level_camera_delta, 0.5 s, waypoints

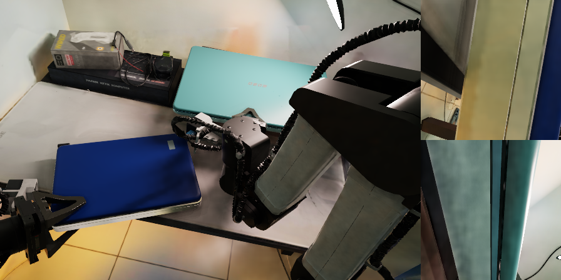R 129 432 444, 21 14 97, 1 -99 14, 28. L -184 513 250, 77 27 57, 14 -95 27, 50. Camera 538, 8 75 65, 99 -11 0

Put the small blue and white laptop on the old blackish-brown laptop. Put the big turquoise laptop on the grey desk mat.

R493498506502496500472 L496474516519502502461
